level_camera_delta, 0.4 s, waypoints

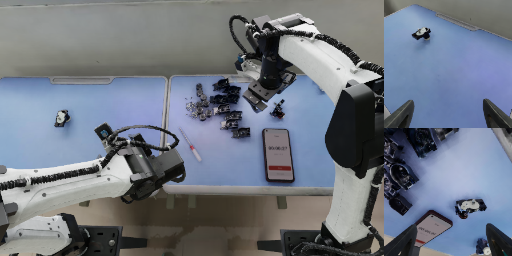R 188 627 371, 11 99 -4, 74 -6 67, 87. L -223 617 228, -53 53 66, 79 3 61, 86. Camera 711, -4 91 41, 100 4 0

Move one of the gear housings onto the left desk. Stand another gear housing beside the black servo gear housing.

R547521516487491498499 L570517444496538490499
